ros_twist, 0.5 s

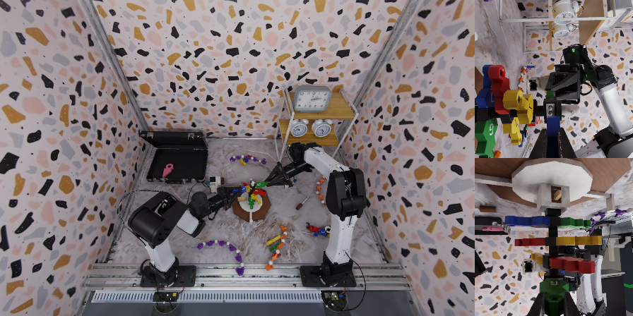R 333 -91 151, -25 83 -50, -96 -28 3, 15. L 295 38 150, 53 -85 2, -2 2 100, 11. Camera -129 62 879, 64 -2 -77, 0 -100 2

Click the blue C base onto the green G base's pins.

right_twist: {linear: {x: -0.007, y: 0.010, z: 0.000}, angular: {x: 0.00, y: -0.01, z: -0.01}}
right_gripper: {position: 0.000}
left_twist: {linear: {x: 0.000, y: 0.000, z: 0.000}, angular: {x: 0.00, y: 0.00, z: 0.00}}
left_gripper: {position: 0.000}
